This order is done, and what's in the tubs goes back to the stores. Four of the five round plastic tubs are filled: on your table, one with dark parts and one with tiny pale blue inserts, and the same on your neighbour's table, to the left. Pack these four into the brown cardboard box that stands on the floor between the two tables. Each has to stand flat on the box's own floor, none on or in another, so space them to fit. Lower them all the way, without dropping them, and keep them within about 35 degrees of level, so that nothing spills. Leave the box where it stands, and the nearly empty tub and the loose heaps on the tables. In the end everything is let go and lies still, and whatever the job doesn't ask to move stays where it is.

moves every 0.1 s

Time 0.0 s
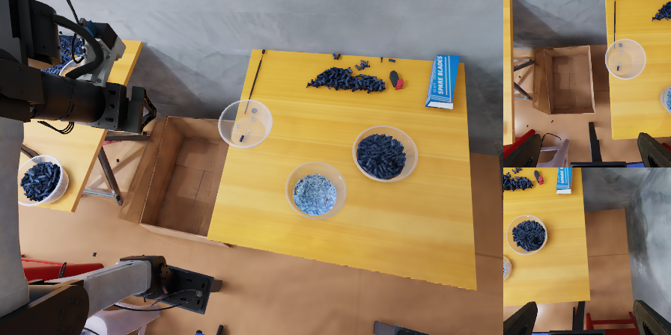C567 R602606282511589545597500476092 L434608322514588545597496477092

L490508508499502502488
L480515516497505504488
L473522523496508506477
L474524525497511506483
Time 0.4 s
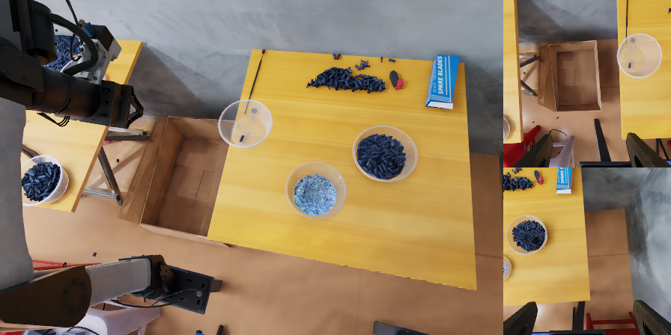C567 R602606282511589545597500476092 L427613327510591540597499477068

L475522524498513506492
L483515517499511504500
L482515518499512504485
L479516521500512504486
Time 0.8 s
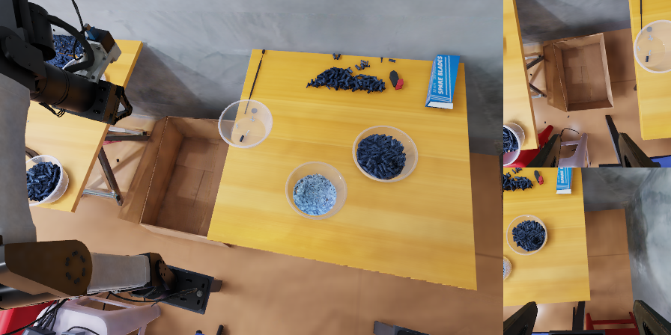C567 R602606282511589545597500476092 L419620332508593536595504469053

L474519525499512505494
L482514520500511504500
L481512521501511505490
L477510524502511506490
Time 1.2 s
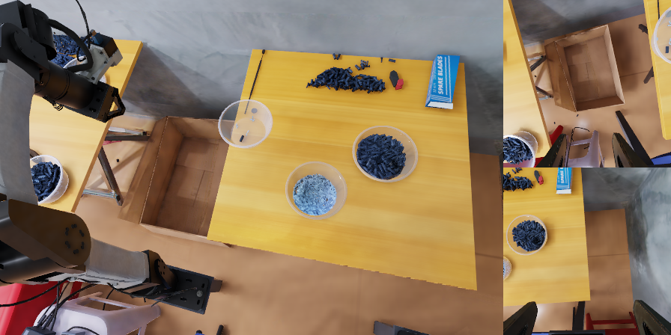C567 R602606282511589545597500476092 L411628338507595531592506460042

L471514528501511507495
L477508524502510507500
L476506524503510508500
L473504526504511508500
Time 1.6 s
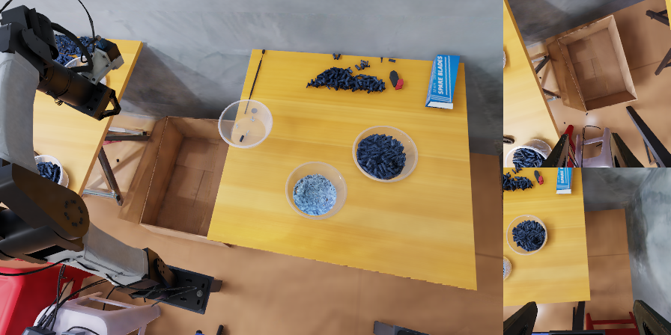C567 R602606282511589545597500476092 L404635343505596527587509452040

L467509530504511509500
L473508524503509507500
L474508524502510508500
L472506527503510509500
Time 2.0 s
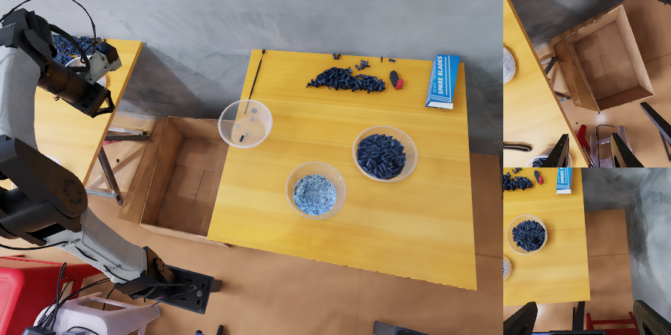C567 R602606282511589545597500476092 L396641350502597526582513445040

L467509531504511510500
L473508523503509508500
L472508523503509508500
L470508527503510508500
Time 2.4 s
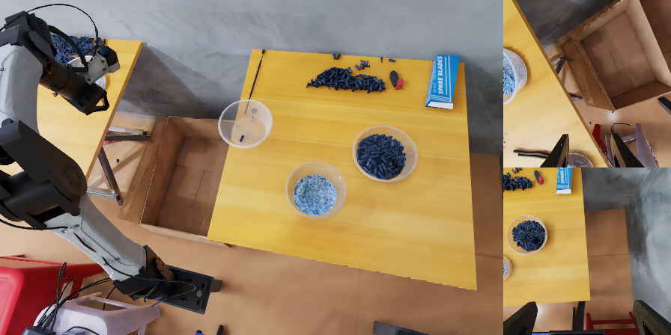C567 R602606282511589545597500476092 L388647356498597526576518438040

L466511531504511509500
L473509524503509508500
L473509523502510508500
L471507527503511509500
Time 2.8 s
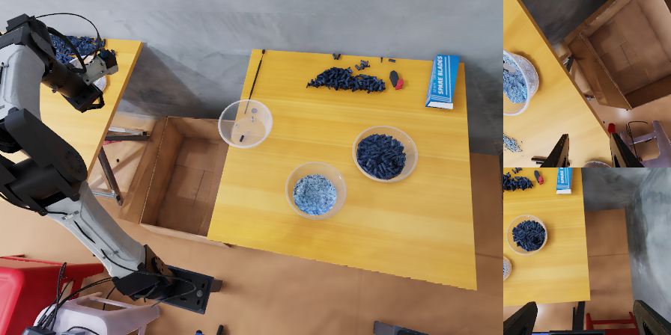C567 R602606282511589545597500476092 L379653362494596526569523431040

L465511531504512510500
L472510523503509508500
L472511523503510508500
L472508525504510508500
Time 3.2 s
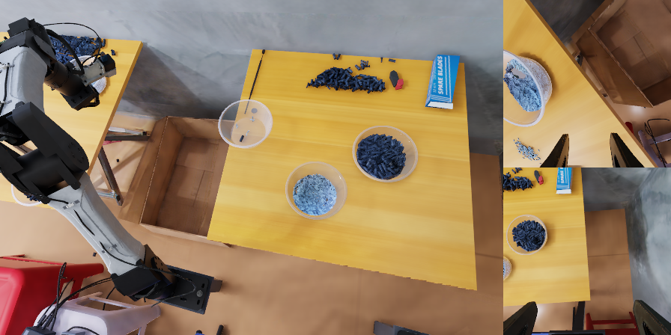C567 R602606282511589545597500476092 L371659368490596527561528426040

L471508527504510508500
L474509522503509507500
L480504517503507506500
L483500516504506506500
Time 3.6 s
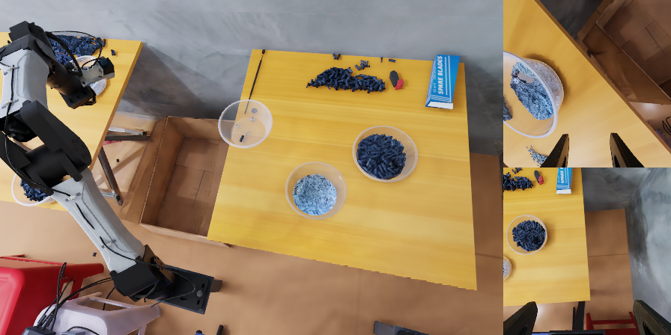C567 R602606282511589545597500476092 L365664373487595528554531421040

L484498516504505505500
L484499515504505505500
L485501512503504504500
L486500511503503503500
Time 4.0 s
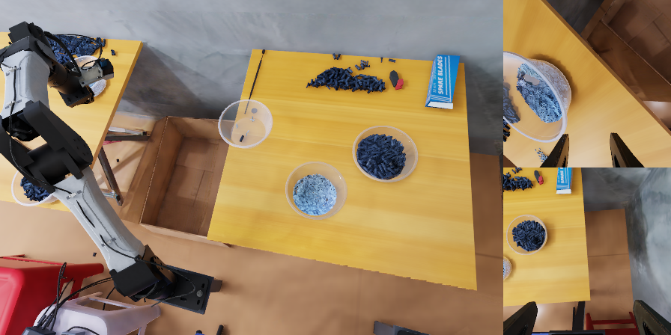C567 R602606282511589545597500476092 L362666376485594530549533420040

L487499512503503503500
L487498512503503503500
L488499510503503503500
L490499507502502502500
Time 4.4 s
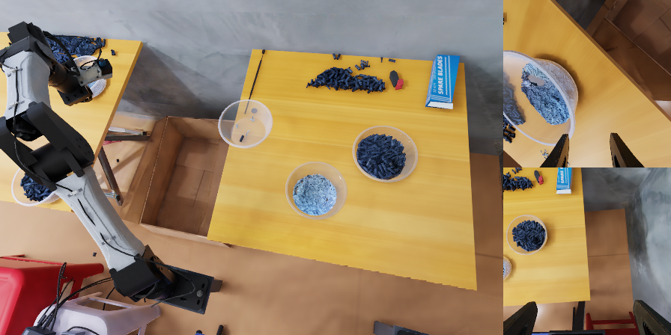C567 R602606282511589545597500476092 L359667378484594531547535419040

L492497506502502502500
L493496506503501502500
L494496505
L495496505
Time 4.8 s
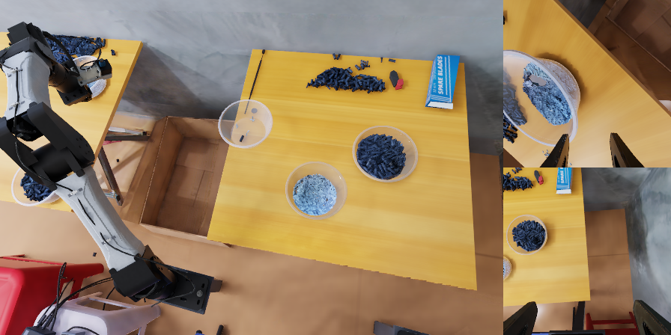C567 R602606282511589545597500476092 L359667378484593532546536419040

L495497503
L496497503
L496497503
L498498502
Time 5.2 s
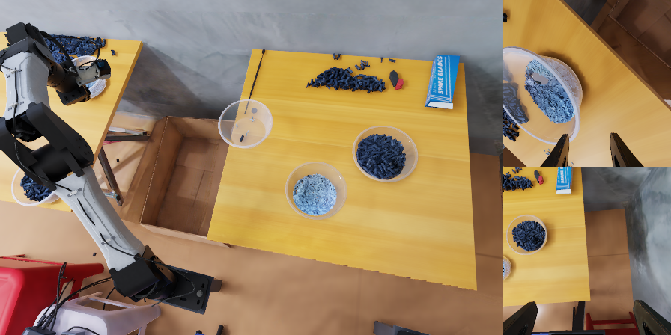C567 R602606282511589545597500476092 L358667379483593533545537419040

L499498503
L500499502
hold
hold
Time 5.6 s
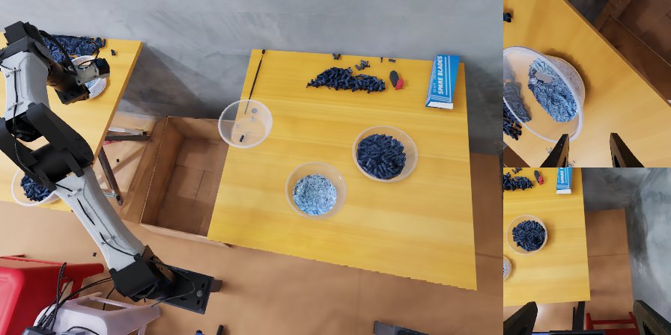C567 R602606282511589545597500476092 L357666379483593533545538419040

hold
L501508505
L501515509
L500522509
L500524508
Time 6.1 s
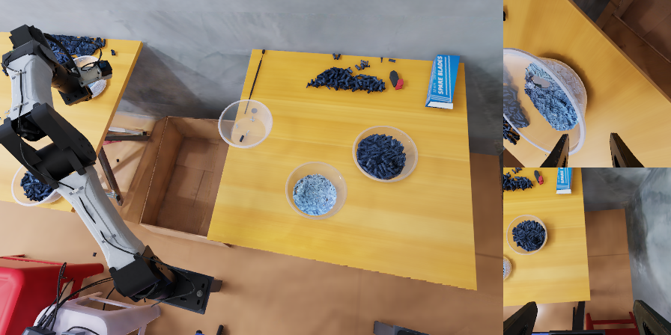C567 R602606282511589545597500476092 L356671381482593533545538419040

L500520507499500499494
L500514508500501499494
L500508507500501500492
L501505506500501500494
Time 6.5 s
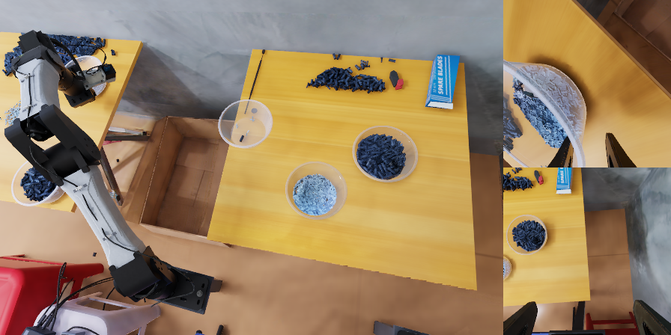C567 R602606282511589545597500476092 L355676383482593533545538419032

L503503504500500499491
L504502501499500499494
L505501500499500499492
L505500500499501499494
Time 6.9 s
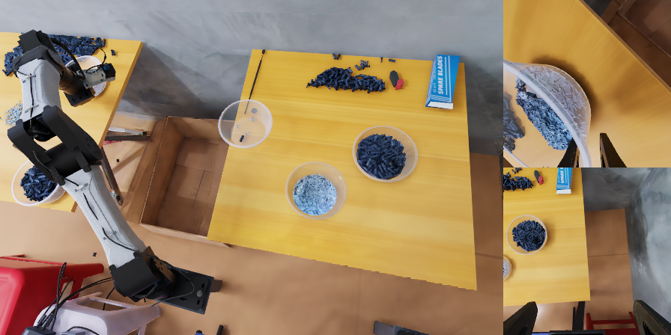C567 R602606282511589545597500476092 L354677385482592534545539419019

L505500499499501499494
L505501499
L505501499498500499495
L505501499
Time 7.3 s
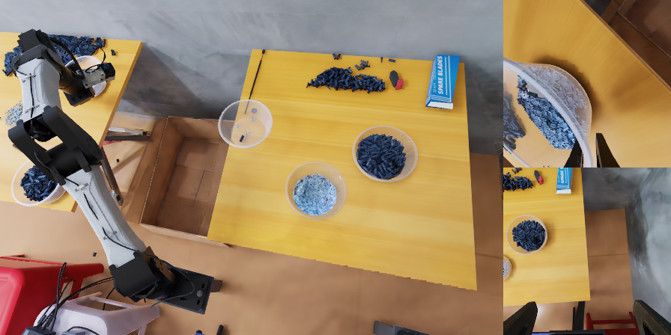C567 R602606282511589545597500476092 L354676385482592534545538419013

L504501500
L503501499
L502501500
L502500500
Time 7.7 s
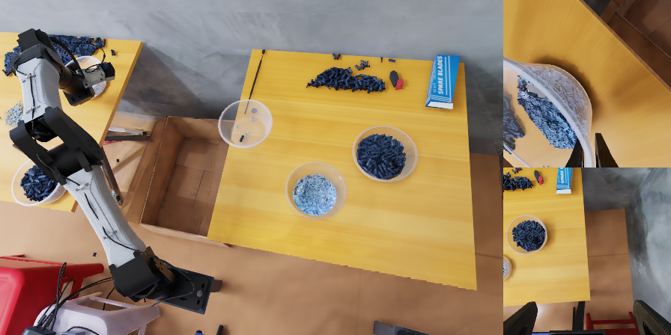C567 R602606282511589545597500476092 L354676384482593533545538419012

hold
L502500500
L502500500500500499495
L502500500499500499495
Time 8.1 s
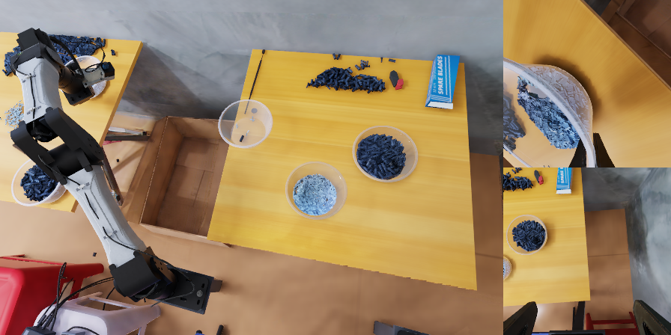C567 R602606282511589545597500476092 L354676384483593533545537419007

hold
L501499502
L502493499501500500494
L504486496501500500494
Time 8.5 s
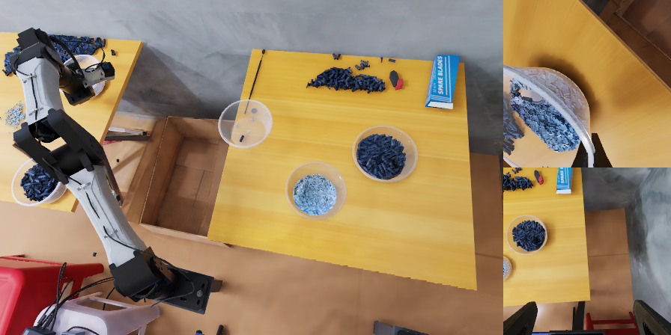C567 R602606282511589545597500476092 L354676385483593533545537419005

L506477491500500500495
L508467487500500500496
L508462488
L506457491
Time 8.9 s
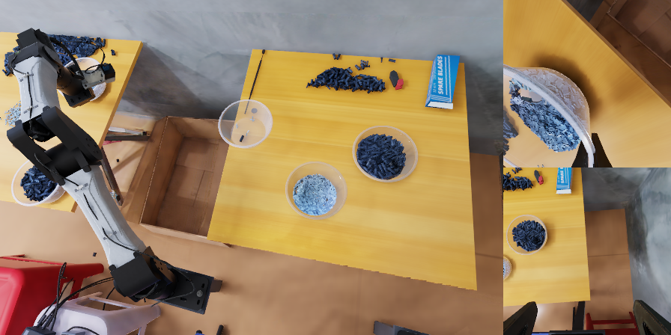C567 R602606282511589545597500476092 L356674381484594530546534418005

L504460495504500502496
L503466497504500502496
L502472498503500501496
L502475499503500501496
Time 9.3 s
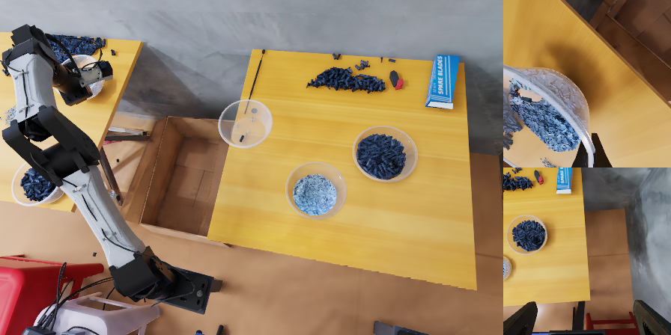C567 R602606282511589545597500476092 L356671380484594530546534418005

L501474500504500502496
L500473503505500502496
L500475502504500502496
L501481501503500501496
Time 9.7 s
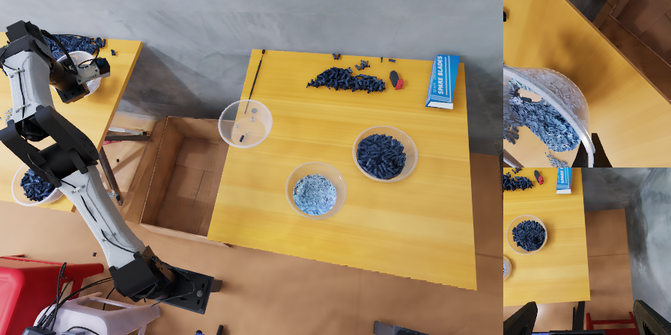C567 R602606282511589545597500476092 L356667380483593532546536418005

L501489501
L501495501
L501498501
L500498502
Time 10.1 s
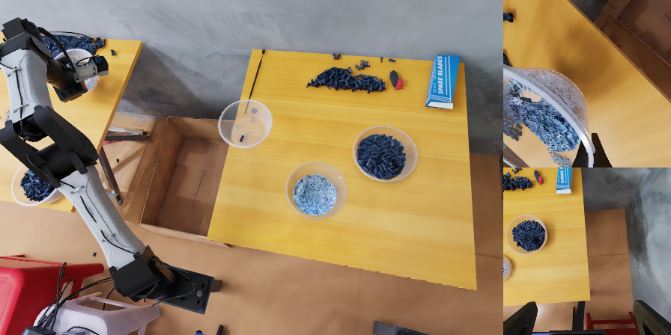C567 R602606282511589545597500476092 L357665380483593532545536419005

L500498502
hold
L501503501
L501504500
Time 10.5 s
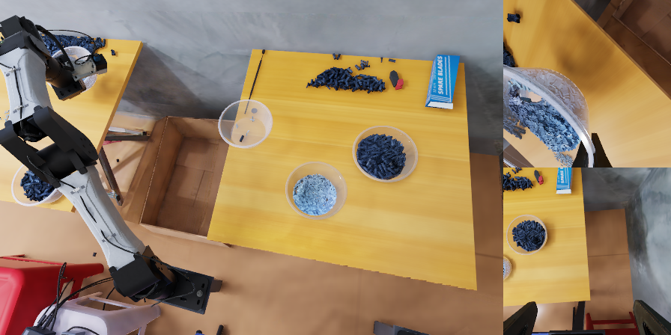C567 R602606282511589545597500476092 L357664381483593533545537419005

L501504500
L501504500
L501504500
L500504500
L500504500
L500504500
L500504500
L500504500
L500504500
L500504499
L500504499
L514503495
L527502490499501500496
L540497484497502499496
L543482484
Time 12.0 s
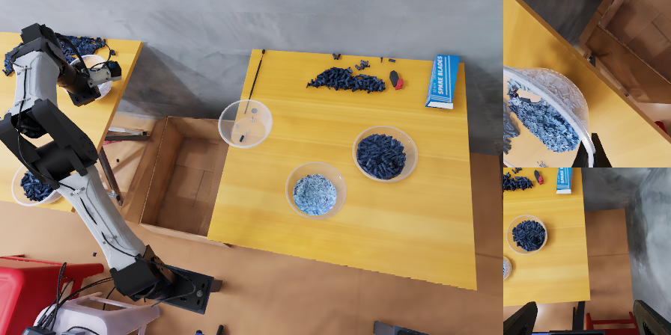C567 R602606282511589545597500476092 L367670378487595529544532416005

L540473485503501503496
L525476487502499503496
L524484484500499502496
L526493481
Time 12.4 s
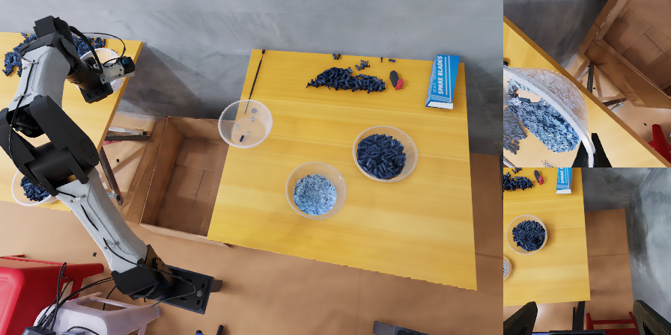C567 R602606282511589545597500476092 L378665376488594531542534416005

L534496477499499502496
L526492484
L526492484501500503496
L525496482501499503496
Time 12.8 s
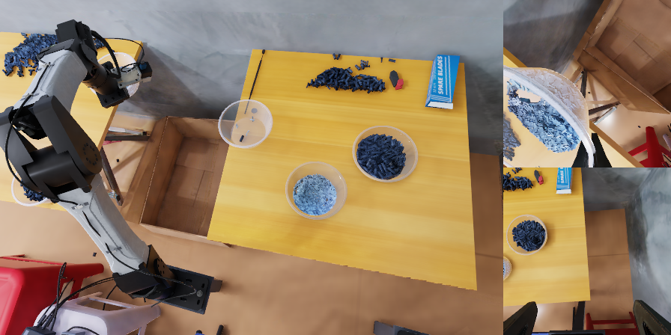C567 R602606282511589545597500476092 L390666372489594531541533415005

L531501477499500503496
L524499483
L521505483499500502496
L518512482
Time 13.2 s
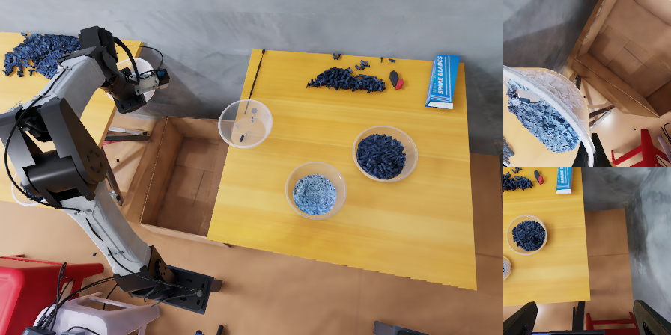C567 R602606282511589545597500476092 L400669369490595530538531413005

L521519478499500502496
L516513482
L509517484
L502523487501500503496
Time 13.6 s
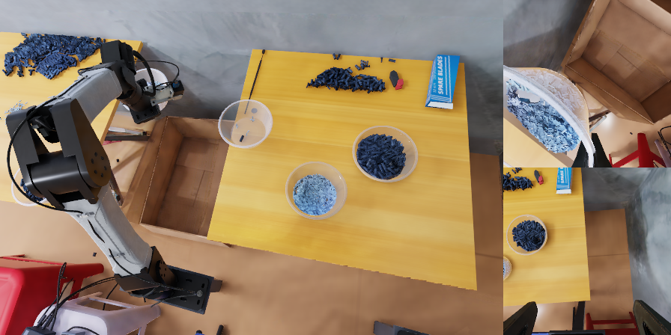C567 R602606282511589545597500476092 L407677366491595530537531412005

L502532483499500503496
L502526483497501503496
L501531483496501503496
L500540484496501502496
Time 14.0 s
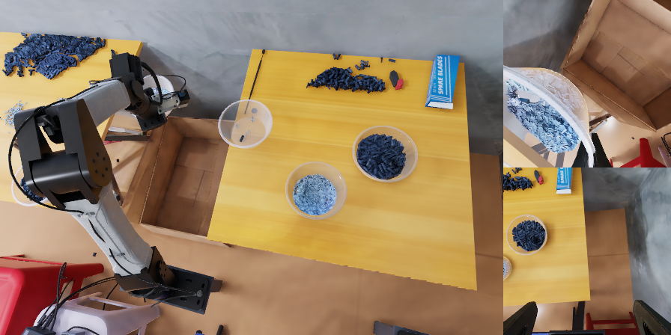C567 R602606282511589545597500476092 L408684365490594532536534413005

L499551480495501502496
L500547477493501502496
L500547476492502502496
L499546480494502502496
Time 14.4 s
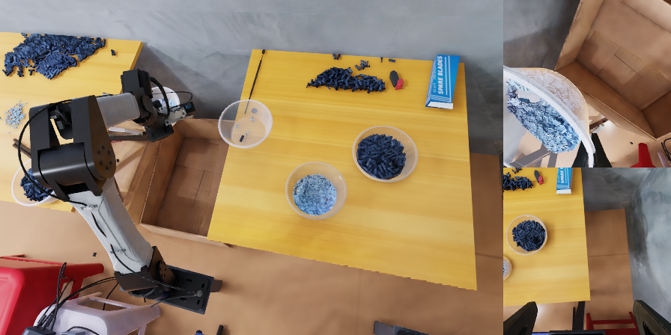C567 R602606282511589545597500476092 L409696363491594531536533412005

L499552480494503502496
L500545477493503502496
L499545476493503502496
L499545479495503502496
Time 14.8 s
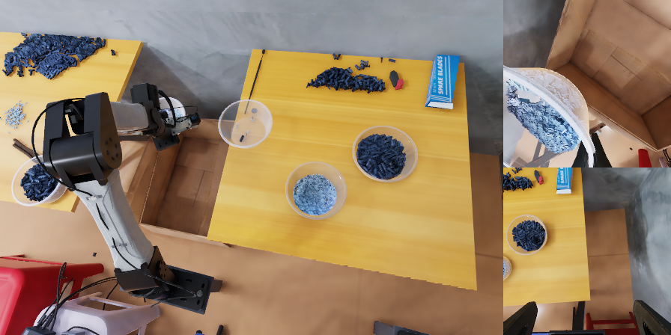C567 R602606282511589545597500476092 L409706361491595530535531412005

L499551478494503502496
L499544475493503502496
L498544475493503502496
L497544479495503502496
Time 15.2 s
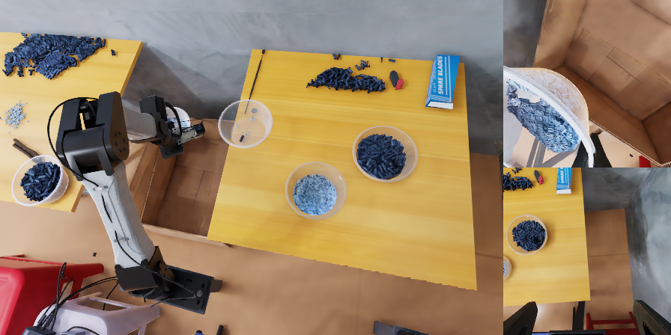C567 R602606282511589545597500476092 L409720360491595530534531411005

L497550478494503502496
L497541476494503501496
L496539480495503501496
L495539485497503501496
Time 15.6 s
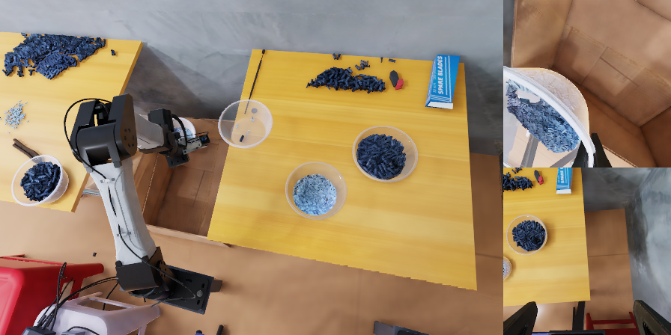C567 R602606282511589545597500476092 L410732356491596528532529410005

L496547484496503501496
L496538485496503501496
L494535489497502501496
L493535494
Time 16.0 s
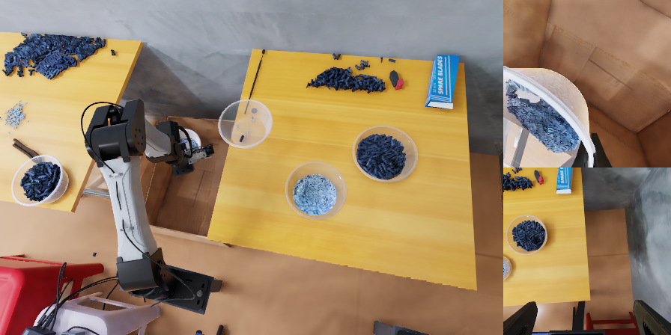C567 R602606282511589545597500476092 L410745354492596525530526408005

L492542494499502501496
L493535488497502501496
L493536487497502501496
L493538493
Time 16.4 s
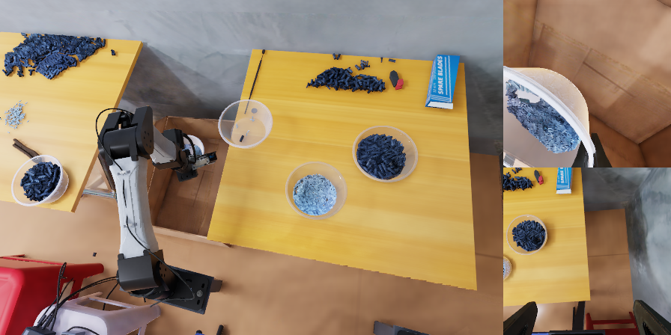C567 R602606282511589545597500476092 L410757353492597524529526408005

L492543495
L493535490
L493535490497502501496
L492537497
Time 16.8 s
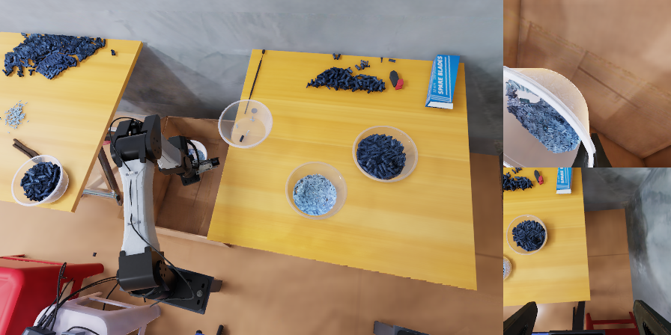C567 R602606282511589545597500476092 L409769354492597525529526408005

L491543500
L492534492
L493535492497501501496
L493534499
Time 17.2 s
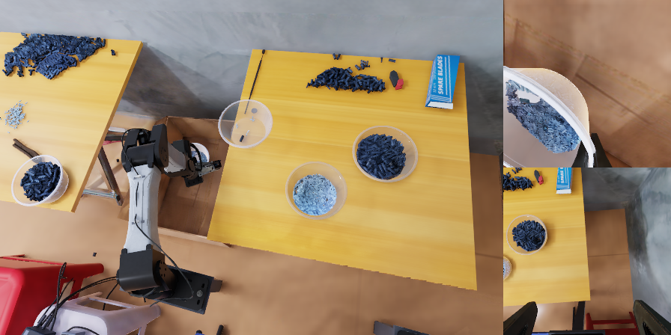C567 R602606282511589545597500476092 L409779355492597525528526408005

L492534504
L492530499
L493522495
L493519495
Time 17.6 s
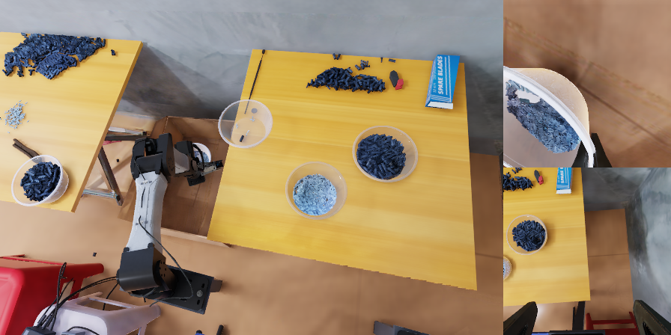C567 R602606282511589545597500476092 L408788359492596526528527408005

L492517497
L492515497
L493514495
L493514494
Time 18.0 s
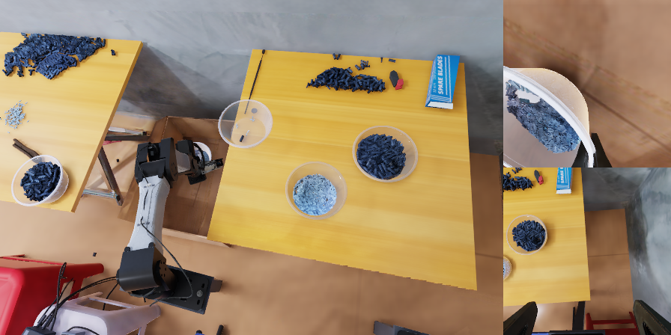C567 R602606282511589545597500476092 L407791362492596526528527408005

L493514493
L493513493
L493513493
L493511492
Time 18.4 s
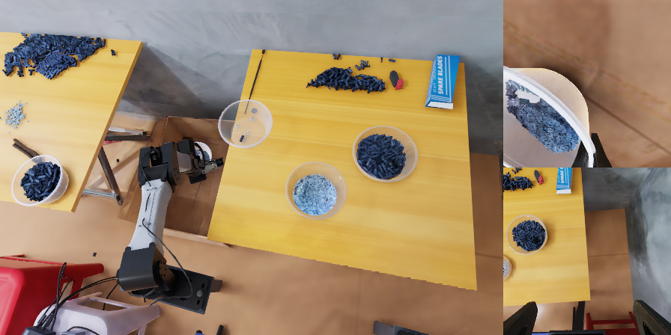C567 R602606282511589545597500476092 L407794364492596526528527408005

L494509490
L494507489
L494506489
L494506489
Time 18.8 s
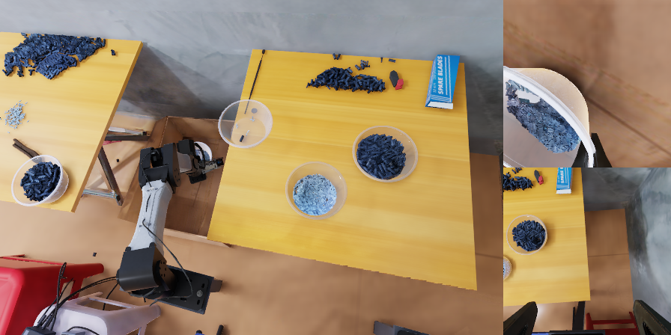C567 R602606282511589545597500476092 L407794364492596526528527408005

L494506489
L495506489
L497506490
L499504493
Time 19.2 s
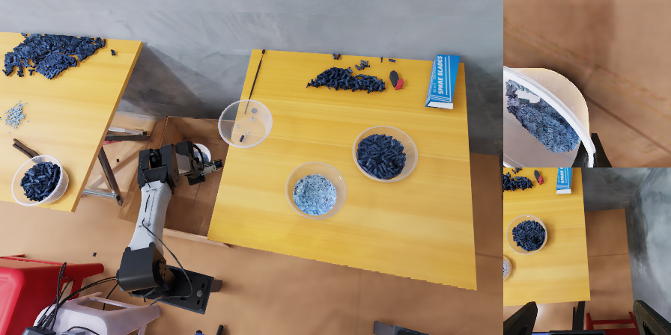C567 R602606282511589545597500476092 L406795362492597525528526407005

L500502495
L500501497
L500501497
L500501497
L500501497
L500501497
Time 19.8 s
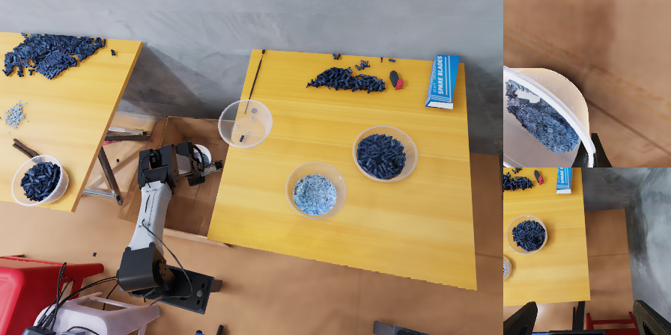C567 R602606282511589545597500476092 L406795361492597524527525407005

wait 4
L499501500
L499504499
L499506499
L500508498
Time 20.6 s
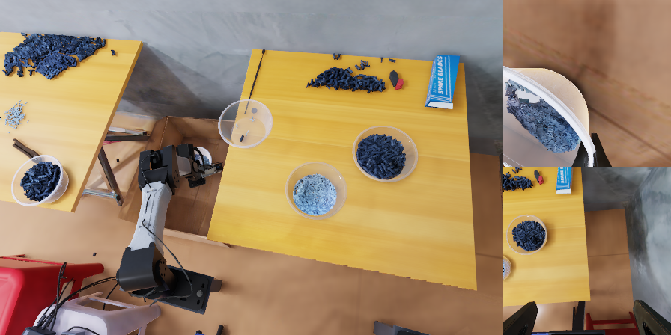C567 R602606282511589545597500476092 L406797360492597523527524407005

L500500500500500500496
L500500500
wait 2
L500500499500500500522
L500500499500500500522
